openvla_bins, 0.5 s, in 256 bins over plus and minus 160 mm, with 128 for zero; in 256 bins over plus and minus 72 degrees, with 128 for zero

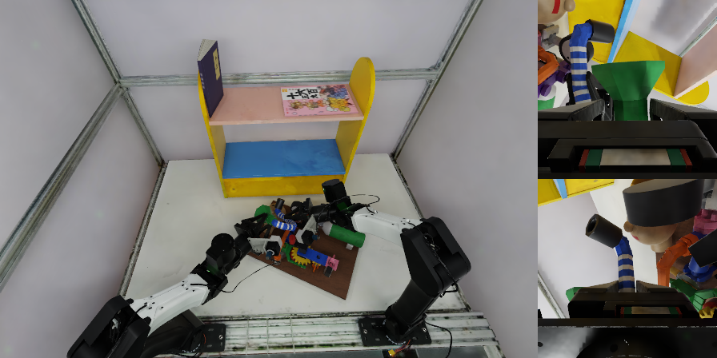R 69 138 844, -91 22 35, 37 83 42, 21. L -10 133 769, 64 -55 54, -31 -83 -47, 42. Camera 877, -2 -65 -76

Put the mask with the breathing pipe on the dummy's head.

123 118 115 120 137 131 20 65 126 88 114 117 114 115
